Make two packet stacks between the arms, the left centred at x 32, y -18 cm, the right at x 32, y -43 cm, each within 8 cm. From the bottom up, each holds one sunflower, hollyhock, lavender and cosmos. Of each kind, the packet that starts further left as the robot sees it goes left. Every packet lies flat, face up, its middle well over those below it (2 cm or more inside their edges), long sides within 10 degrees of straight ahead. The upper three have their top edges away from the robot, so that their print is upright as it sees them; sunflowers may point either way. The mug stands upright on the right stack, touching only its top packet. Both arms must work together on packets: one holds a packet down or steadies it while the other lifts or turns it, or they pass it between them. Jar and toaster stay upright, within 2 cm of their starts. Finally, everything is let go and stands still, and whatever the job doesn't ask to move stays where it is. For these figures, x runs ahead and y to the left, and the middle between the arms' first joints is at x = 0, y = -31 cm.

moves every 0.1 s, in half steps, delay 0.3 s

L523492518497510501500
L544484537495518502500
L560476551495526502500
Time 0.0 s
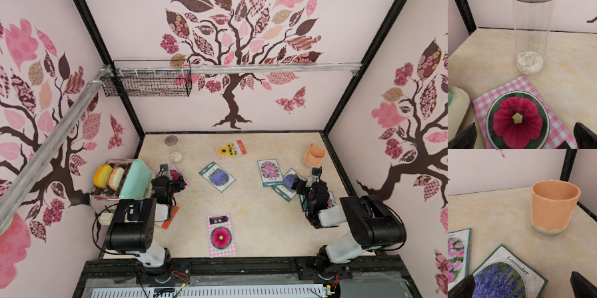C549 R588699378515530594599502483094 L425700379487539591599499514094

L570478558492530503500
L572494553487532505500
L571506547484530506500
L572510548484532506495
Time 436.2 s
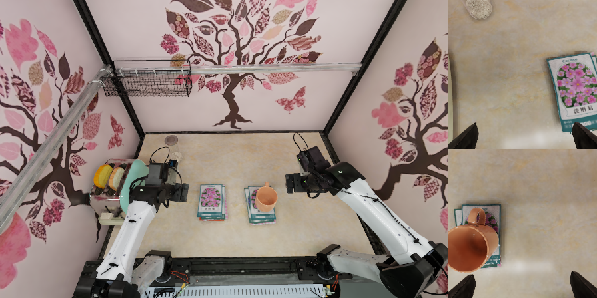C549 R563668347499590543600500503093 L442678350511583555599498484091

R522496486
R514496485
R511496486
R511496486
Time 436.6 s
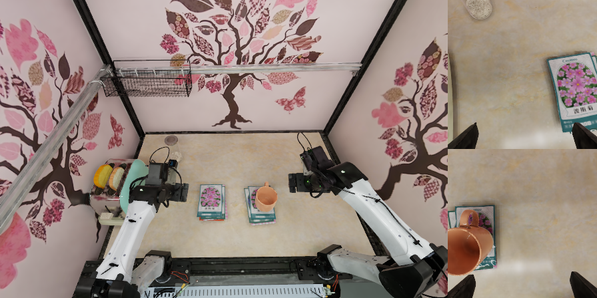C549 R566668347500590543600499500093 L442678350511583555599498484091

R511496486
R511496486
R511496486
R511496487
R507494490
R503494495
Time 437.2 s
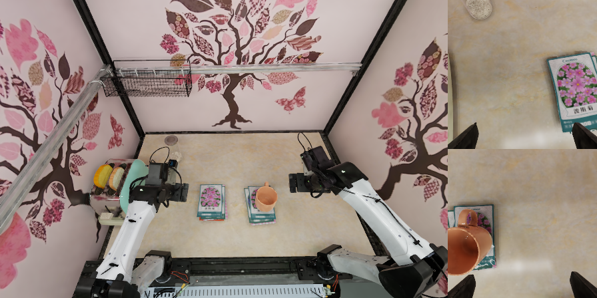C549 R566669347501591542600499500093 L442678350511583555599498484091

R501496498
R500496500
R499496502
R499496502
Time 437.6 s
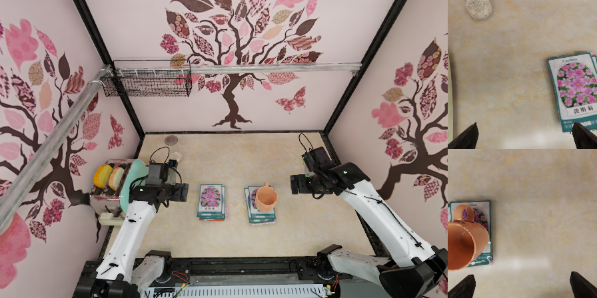C549 R568669345502591541600498501093 L442678350511583555599498484091

R499496502
R499496502
R499496502
R499496502
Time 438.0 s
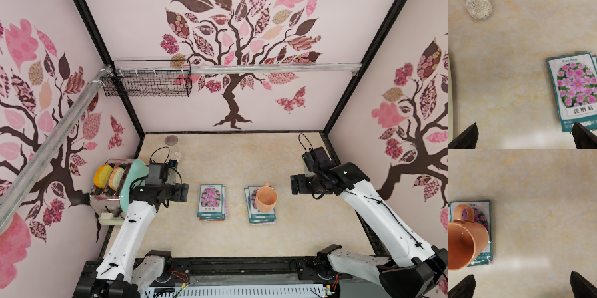C549 R568669345502591541600498501093 L442678350511583555599498484091

R499496502
R499496502
R499496502
R500496500
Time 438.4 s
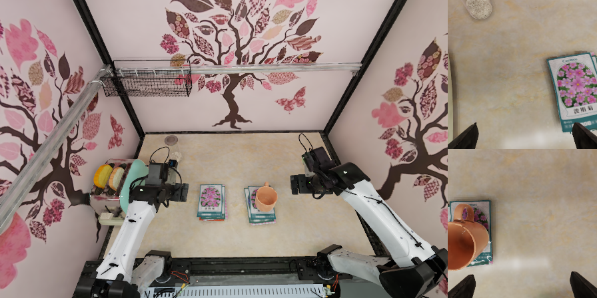C549 R568669345502591541600498501093 L442678350511583555599498484091

R500496500
hold
hold
hold
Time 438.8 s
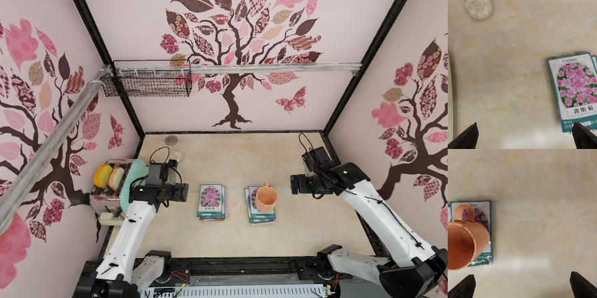C549 R567668345502591541600498501093 L442678350511583555599498484091

done
